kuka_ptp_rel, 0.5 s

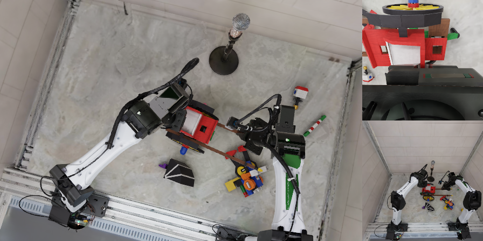R joints 6 105 90 -65 -29 -71, 369 -185 155, 9 49 -87, -98 19 0, 10. L joints -34 115 115 -70 8 -28, 367 29 207, 21 -31 -93, 17 95 -27, 6. Camera 236 -15 1139, 13 3 -99, 24 -97 0

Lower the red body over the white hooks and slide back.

R: GRIP(0.0)
L: PTP_REL {A1 -0.67, A2 -0.46, A3 -3.43, A4 2.98, A5 -0.25, A6 -0.59}
L: GRIP(0.0)
